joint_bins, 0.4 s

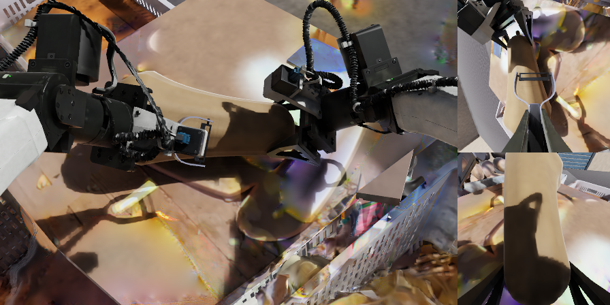R joints 17 149 114 -11 -51 -43, 544 -10 40, 20 87 -46, 98 -18 8, 83. L joints -14 112 97 -44 16 98, 470 148 158, 42 -38 -83, -77 33 -54, 17. Camera 17 2 702, 60 8 -80, -6 -99 -15

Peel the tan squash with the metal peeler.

124 146 151 131 106 172 117 123 137 121 153 131 134 0
